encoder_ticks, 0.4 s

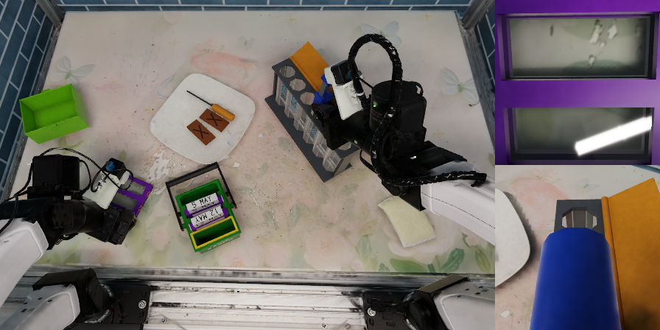R joints 22 81 38 15 -9 -4, 369 -126 151, 74 47 -48, 53 -85 -1, 25. L joints 7 58 20 -37 8 27, 174 306 17, 26 -10 -96, -37 -93 0, 82. Camera 14 -2 709, 38 3 -93, 3 -100 -3
2303,2972,2478,2216,1949,2001,25,2132,2713,2275,1629,2138,2361,82

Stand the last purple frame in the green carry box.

2303,2972,2478,2216,1949,2001,25,2132,2718,2275,1631,2138,2361,42
